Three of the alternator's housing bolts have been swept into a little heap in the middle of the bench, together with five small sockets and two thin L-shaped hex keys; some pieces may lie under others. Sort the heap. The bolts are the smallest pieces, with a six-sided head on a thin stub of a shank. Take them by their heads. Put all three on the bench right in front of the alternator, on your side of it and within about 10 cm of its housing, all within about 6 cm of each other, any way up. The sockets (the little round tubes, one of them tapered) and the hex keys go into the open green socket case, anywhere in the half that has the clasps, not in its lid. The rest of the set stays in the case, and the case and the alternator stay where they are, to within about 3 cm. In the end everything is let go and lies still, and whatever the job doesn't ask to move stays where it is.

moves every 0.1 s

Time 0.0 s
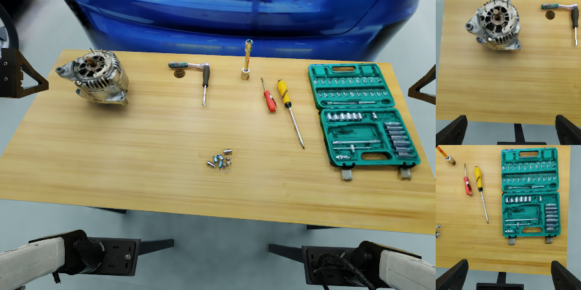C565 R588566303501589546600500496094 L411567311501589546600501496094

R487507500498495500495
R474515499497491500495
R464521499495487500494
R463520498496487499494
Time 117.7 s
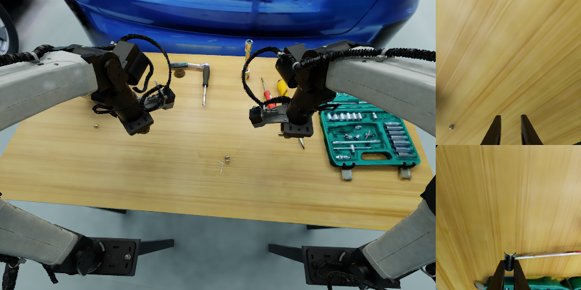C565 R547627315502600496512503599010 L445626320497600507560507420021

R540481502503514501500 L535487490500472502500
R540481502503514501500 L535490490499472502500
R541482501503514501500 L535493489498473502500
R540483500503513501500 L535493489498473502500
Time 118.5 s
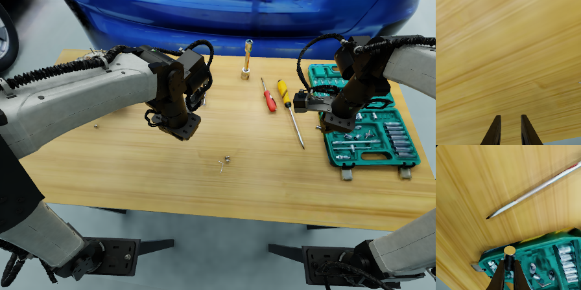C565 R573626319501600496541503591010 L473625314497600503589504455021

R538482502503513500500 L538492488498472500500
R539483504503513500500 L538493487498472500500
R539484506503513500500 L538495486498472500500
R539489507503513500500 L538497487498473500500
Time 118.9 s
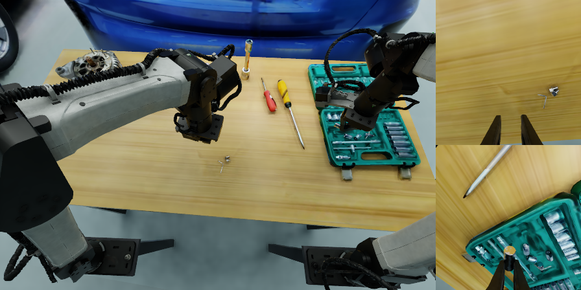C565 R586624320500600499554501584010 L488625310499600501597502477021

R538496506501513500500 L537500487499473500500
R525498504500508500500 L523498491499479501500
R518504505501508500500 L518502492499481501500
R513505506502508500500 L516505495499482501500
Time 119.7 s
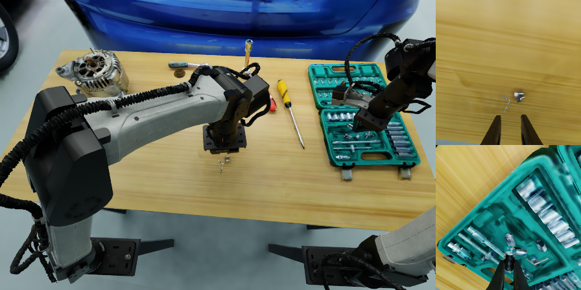C565 R597630321500600498566501575010 L501631305499600498600501509021

R496509502501507500500 L506506505503493499500
R496509502501507500500 L504509503502494500500
R495508502501507500500 L503510502502495500500
R495506503502506500500 L501511501501496501500
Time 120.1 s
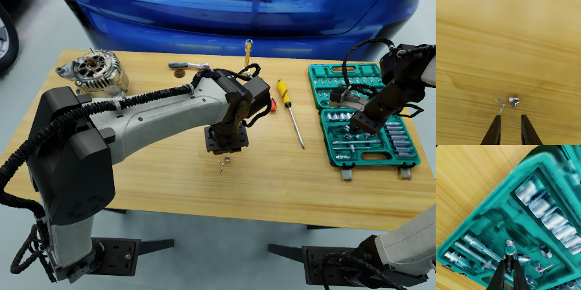C565 R596633321500600498569502572010 L502633306500600499599500515021

R495506503502506500500 L501511500501496501500
R495506503501506500500 L501511500501496501500
R496503504501505500500 L500509500501497501500
R497502503501504500500 L500506500
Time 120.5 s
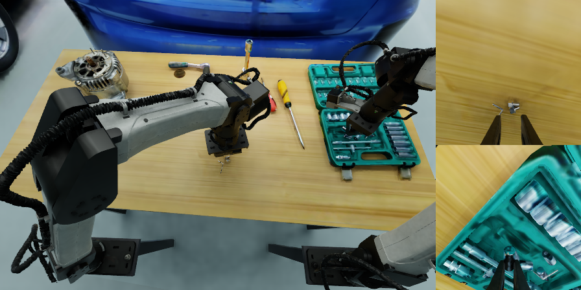C565 R595635321500600498571501570010 L502636305500600499598500518021

R498499502501503500500 L500503501
R499498502 L500502501
R499498501
R498498501 L499502500
R498498501
R498499501
R498498501 L499502500
R499499501 L499502500
R498498501 L499502500
R498498501 L499502501
R499498501
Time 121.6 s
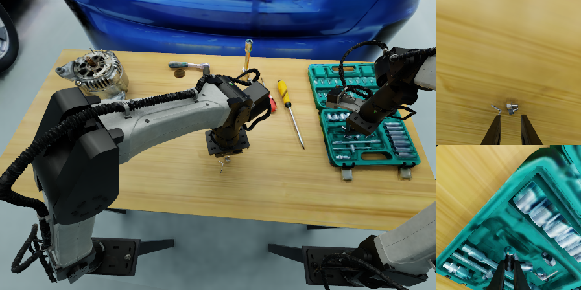C565 R595635322500600498571501570010 L503636305501600499598500519021

R498498501
R498498501
R499498501
R499499501
R498499501
R498498501
R498498501
R499498500
R499498500
R498498501
R498499501
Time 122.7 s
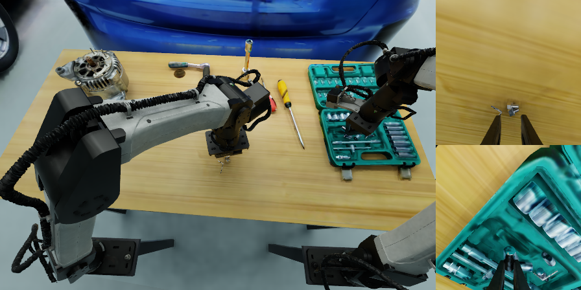C565 R595635322500600498571501570010 L503637305500600499598500519021

R498498501
R499498501
R499498500501502500514 L501502499
R498498501501502500510 L501504498
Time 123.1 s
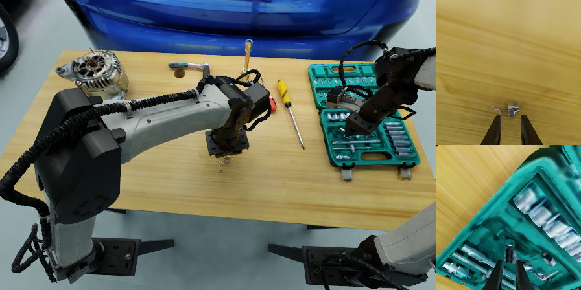C565 R595635322500600498571501570019 L503637305500600499598500519021

R498498501501502500505 L502507498
R499498501 L502509498
R499498501 L500509498
R498498501 L499507498
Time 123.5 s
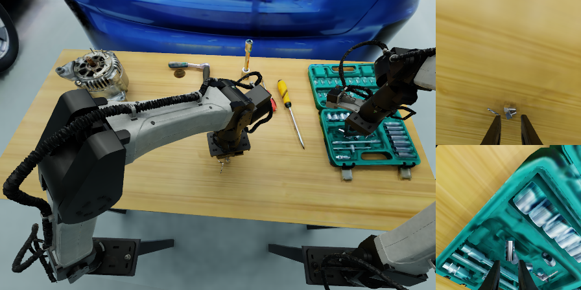C565 R595635322500600499571501570021 L504638305500600500598500518021

R498498500 L498505498
R498498500 L499504498
R498498500 L498503498
R499497501 L498503498
R499497501 L498503498
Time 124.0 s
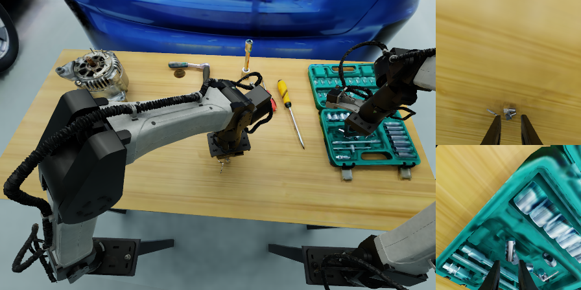C565 R595635322500600498572501570021 L504638305500600500598500519021

R499497501 L498503498
R499497501 L498503498
R499497501 L498503498
R499498501 L498503498
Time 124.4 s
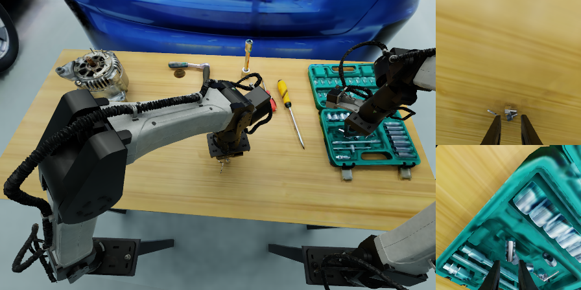C565 R595635322500600498572501569021 L503639305500600499598500519021

R499497501
R499498501
R500498501
R500498500
R500498500
R500497500
R500497501
R500497501
R500497501
R500497501
R500497501
R500497501
R500497501
R500497501
R500497501 L501501501
R500497501 L501503501
R500497501 L501505501
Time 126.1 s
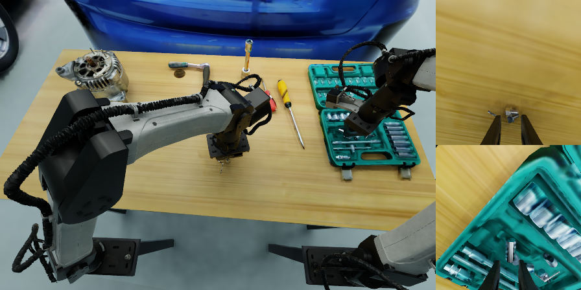C565 R595636322500600498573501569021 L503640305500600499598500519021

R500497501 L501507500
R500497501 L500509500
R500497501 L500510500
R500498501 L500509500500509501500
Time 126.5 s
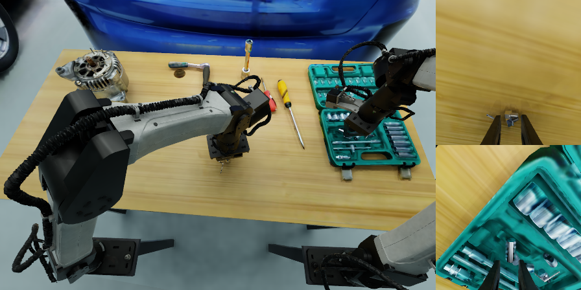C565 R595636322500600498573501569021 L503641305500600500598500518021

R500498501 L500508500500517501500
R500498501 L500506500500524501500
R500498501 L500505500500528501500
R500498501 L499505500500529501500
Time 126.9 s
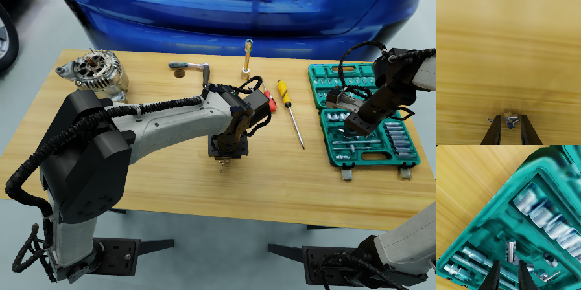C565 R595635322500600498573501569021 L503641305501600500600499500021

R500498501 L499505500500530501500
R500498501 L499505500500531501500
L500504500500532501500
L500504500500532501500
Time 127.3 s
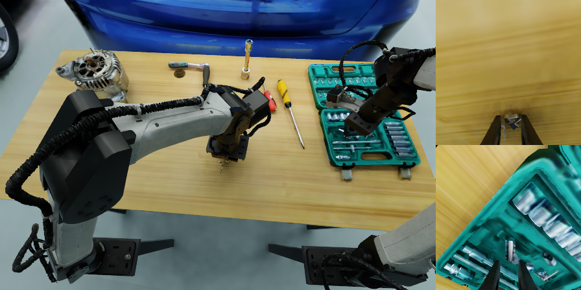C565 R595635322500600499573501569021 L503641304500600500596500473021

L500504500500532501500
L500504500500532501500
L500504500500532501500
L500504500500532501500
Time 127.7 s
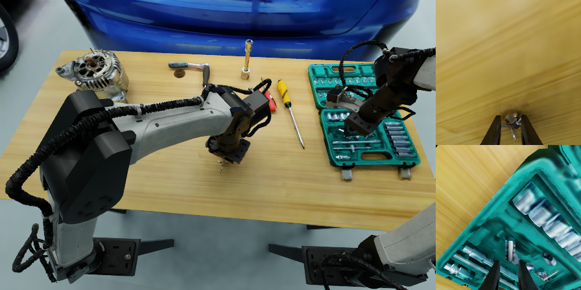C565 R595635322500600499573501569021 L503641304500600500585500447021

L500504500500532501500
L500504500499531501500
L500504500499531501500
L500504500499532501500
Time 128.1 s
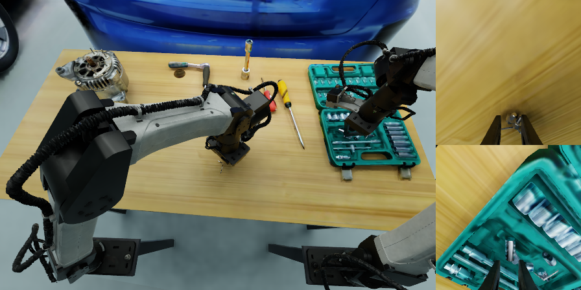C565 R595635322500600499573501569021 L503642304500600500567500426021

L500504500499532500500
L500503500499532500500
L500503500499532500500
L500503500499523500500
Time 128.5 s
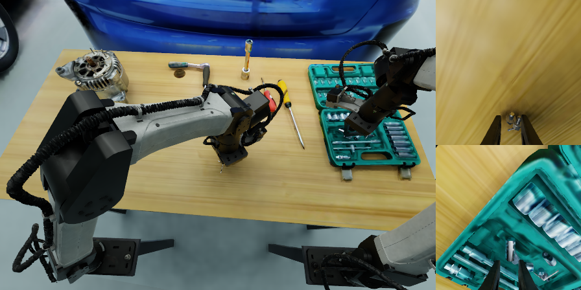C565 R595635322500600499573501569021 L503642304500600500545500411021

L500503500499515500500
L500503500499509500500
L500503500499506500500
L500503500499504500500
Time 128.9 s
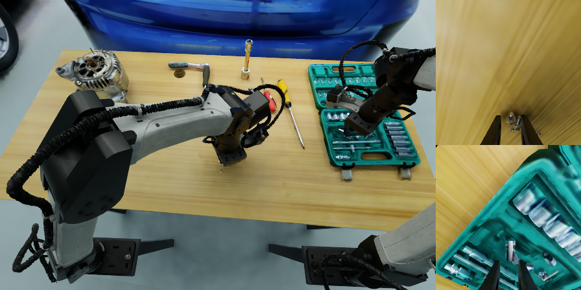C565 R595635322500600499573501569021 L503642304500600500537500407021

L500503500499503500500
L500503500
L500503500
L500503500
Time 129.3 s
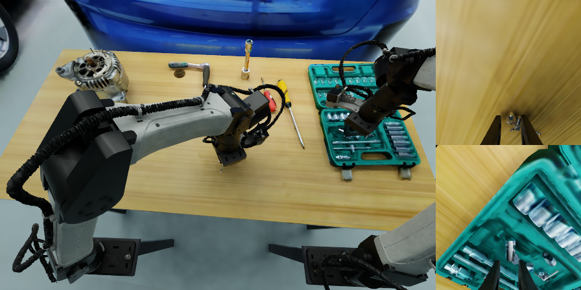C565 R595635322500600499573501569021 L503642304500600500536500407021

L500503500
L501503500
L501502500
hold
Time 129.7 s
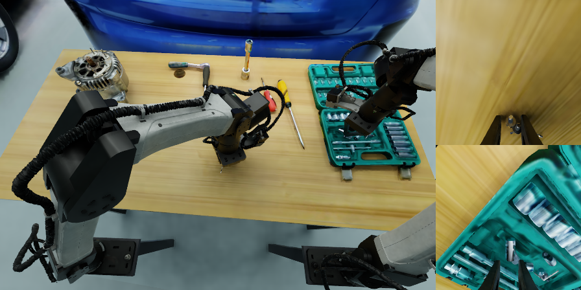C565 R595635322500600499573501569021 L503643304499600500535500406021

hold
L501499501
hold
L502499501
hold
L501499501
L501499501
L501499501
L502499501
L502499501
L502499501
L502499501
L500498499
L499496497
L497496496
L494496495
L491495494
L489496492
